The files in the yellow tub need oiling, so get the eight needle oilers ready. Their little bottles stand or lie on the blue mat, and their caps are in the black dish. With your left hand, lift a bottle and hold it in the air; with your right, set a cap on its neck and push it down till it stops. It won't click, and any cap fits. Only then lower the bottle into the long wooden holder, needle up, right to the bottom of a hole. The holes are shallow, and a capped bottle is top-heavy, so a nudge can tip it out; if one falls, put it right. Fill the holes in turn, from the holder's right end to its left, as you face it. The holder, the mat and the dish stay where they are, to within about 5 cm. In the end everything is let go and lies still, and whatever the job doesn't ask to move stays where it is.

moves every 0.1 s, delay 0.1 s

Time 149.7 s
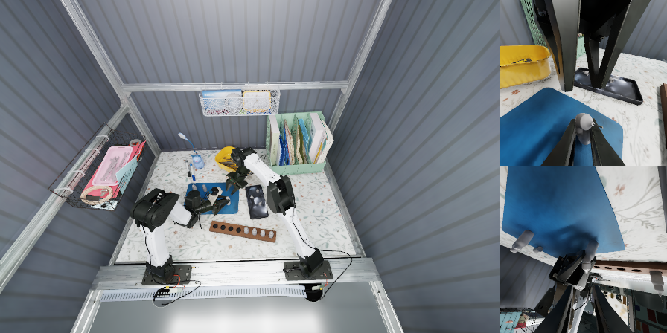C551 R471699368450580465577523441027 L470712366586526544547492412020

L501497501
R500497502 L500497501
R499496502 L500498501
R500497502 L500498501
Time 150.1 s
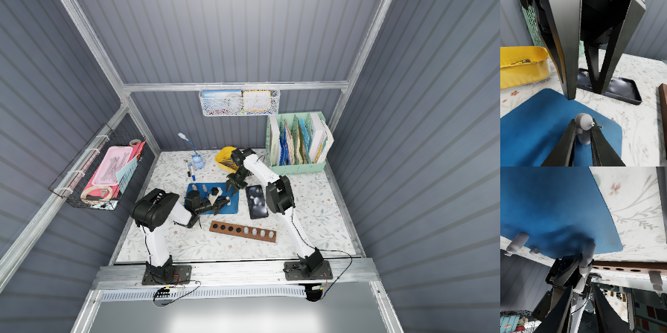C551 R471700367451580464578520440027 L470712366586525544547492412020

R500497502
R500497502
R500498501
R500498501
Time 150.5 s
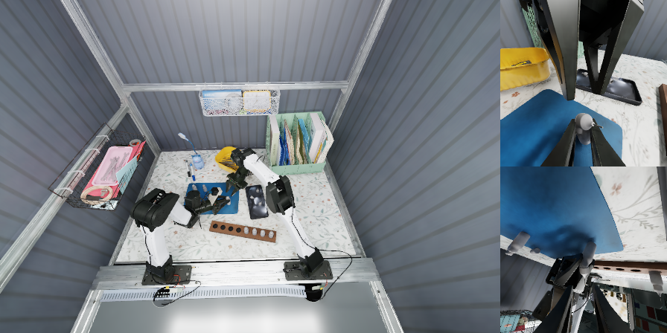C551 R471700367451580464578521440027 L470712366586525544547493412020

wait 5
R496502502503500501500
R492505504505500502500
R491509501505500501500
R491509497505500501500
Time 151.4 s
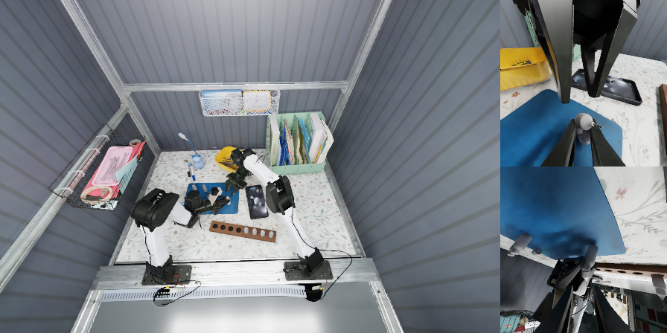C551 R470702368450580465577522440027 L470712366586525544547493412020

R492505494505499501500
R493500494506499501500
R494496497506499501500
R496497498506500500500
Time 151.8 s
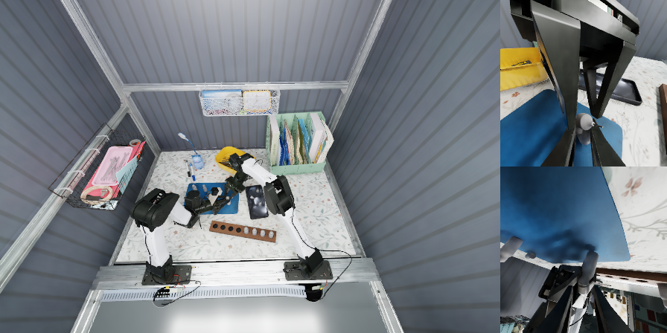C551 R468707366451580465578522441027 L470712366586525544547493412020

R498497498505500500500
R500497497503500499500
R500496497503499499500
R500496497
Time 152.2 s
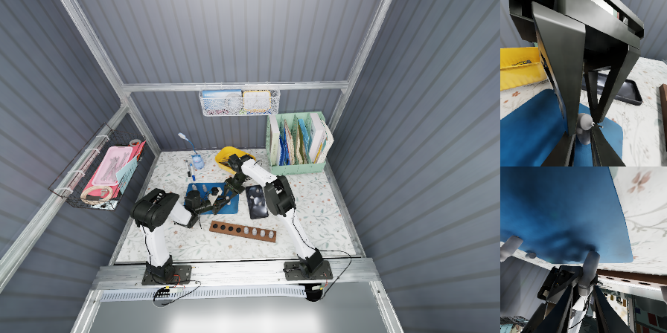C551 R468707365450580467577524441027 L470712366586525544547493412020

R500496497
R500496497
R500496496
R500496496
R500496497
R500497499
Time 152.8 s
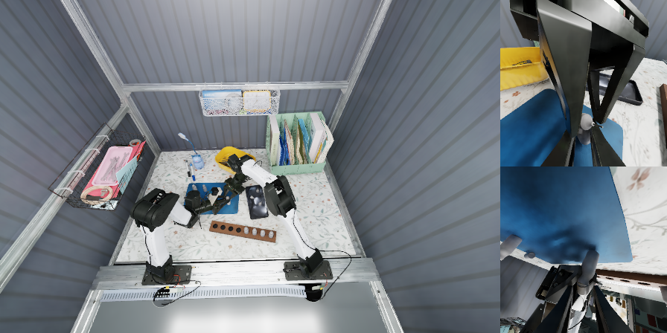C551 R467707364451581467578524442027 L470712366586525544547493412020

R501498501
R502499502
R501500502
R501500501
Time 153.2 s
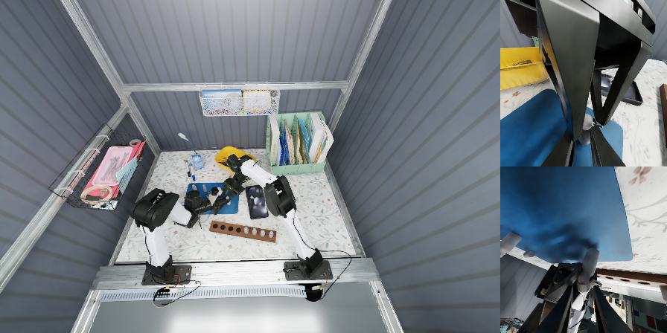C551 R467706364452581468579524443027 L470712366586525544547493412020

hold
R501501502
R501501503
R500501502
R500502502
R500501502
R500501502
R500501502
R500501502
R500501502
R500501502
R500501502
R499502501
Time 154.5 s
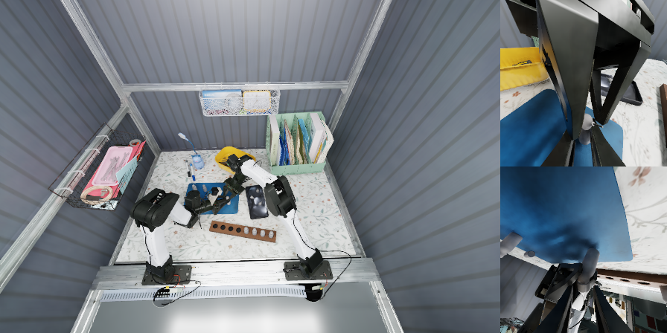C551 R467706364451581468578525443027 L470712366586525544547493412020

R500503500
R500504499
R500504498
R500504498
R500504499
R500504499
R500504499
R500504499
R500503499
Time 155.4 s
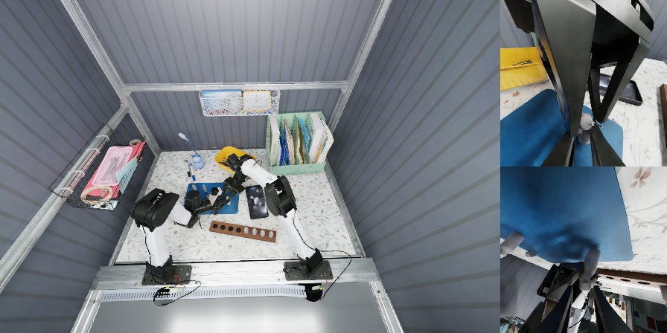C551 R467706365451581469578525443027 L470712366586525544547493412020

R500502499
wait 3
R500502499
R500504499
R500504499
R500503499
R500503499
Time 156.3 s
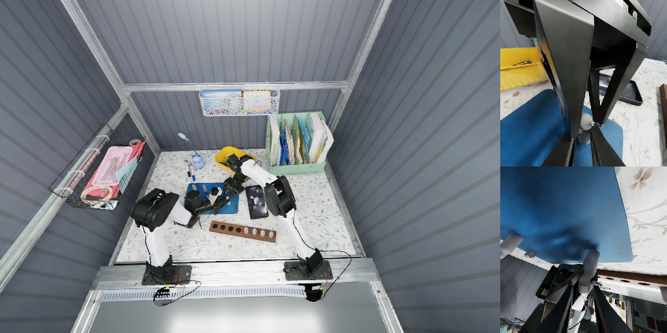C551 R467706365451581468578525443027 L470712366586525544547493412020

R500503499
R500502500
hold
hold
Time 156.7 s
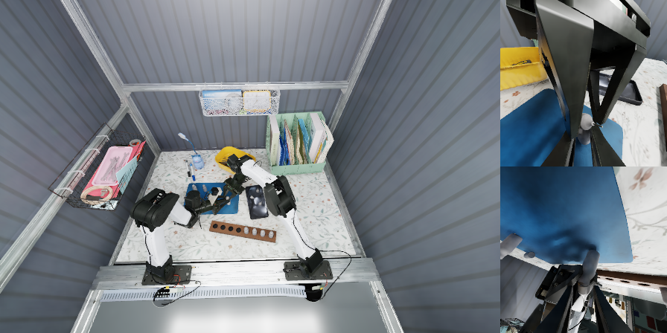C551 R467707365451581468578525443027 L470712366586525544547493412020

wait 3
R500501500499500500482
R500501500499500500482
R500501500499500500490
R499500500500500500495
